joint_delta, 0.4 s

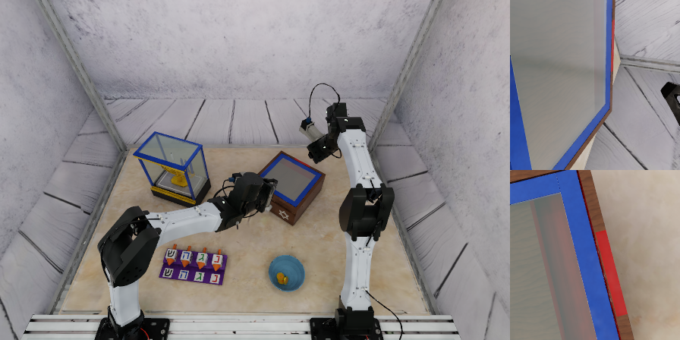R joints 1 129 134 -70 -17 -33, 522 -247 186, 39 30 -87, 61 -79 0, 0. L joints -49 109 76 9 -10 -95, 392 -103 175, 72 -56 -41, 32 -25 91, 35. Camera -141 -46 879, 65 0 -76, 0 -100 0

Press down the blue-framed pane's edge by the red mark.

R500495463536499498500 L502495497500503501501
